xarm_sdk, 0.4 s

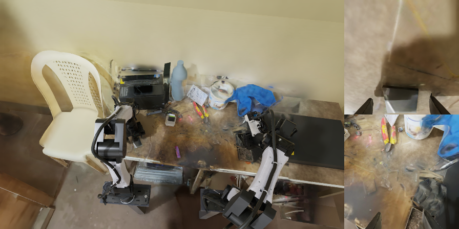R 258 -280 197, 62 28 -73, 40 -92 -1, 44. L 277 234 20, -12 -8 -99, 47 -88 1, 63. Camera -150 32 970, 53 2 -85, 7 -100 2
right.set_servo_cartesian([258.0, -279.6, 196.8, -179.3, -43.2, 23.3])
right.set_gripper_position(405)
left.set_servo_cartesian([277.0, 234.3, 19.6, 179.2, 8.0, 28.1])
left.set_gripper_position(584)

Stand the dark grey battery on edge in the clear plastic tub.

right.set_servo_cartesian([258.0, -279.7, 196.8, -179.4, -43.2, 23.4])
left.set_servo_cartesian([276.9, 235.0, 11.3, 179.2, 8.3, 29.1])
left.set_gripper_position(592)
